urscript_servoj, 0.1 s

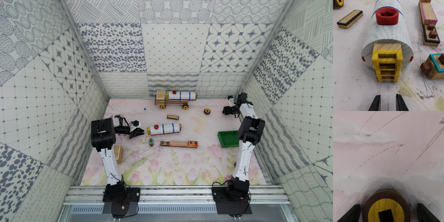R joints -19 148 128 -43 -13 -23, 587 -461 18, 49 6 -87, 12 -99 0, 69. L joints 12 128 78 -48 63 100, 388 229 29, 10 -90 -42, -99 -12 0, 19. Camera -112 59 894, 63 -1 -78, -1 -100 0
servoj([-0.3256, 2.5781, 2.2385, -0.7549, -0.2271, -0.3951]) # right
rq_move(52) # right
servoj([0.2057, 2.2254, 1.3640, -0.8432, 1.1060, 1.7375]) # left
rq_move(198) # left

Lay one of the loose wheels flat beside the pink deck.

rq_move(169) # right
rq_move(199) # left
